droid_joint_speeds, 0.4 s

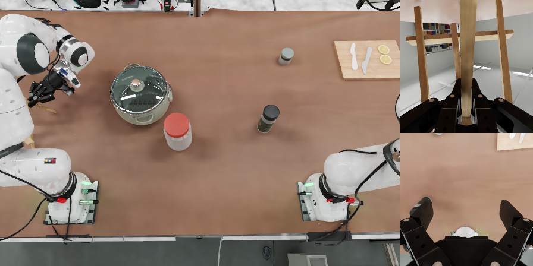R joints 0 -8 -6 -95 0 87 -1, 503 -571 489, 0 1 -100, -7 -100 -1, 88. L joints 3 41 -5 -109 42 67 21, 334 716 144, -80 60 -4, -61 -79 7, 14. Camera -223 -5 1148, 39 0 -92, 0 -100 0

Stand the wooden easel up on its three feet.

[0.00, 0.00, 0.00, 0.00, 0.00, 0.00, 0.00, 0.00, 0.00, -0.01, 0.00, -0.01, 0.00, 0.01, 0.00, 1.00]
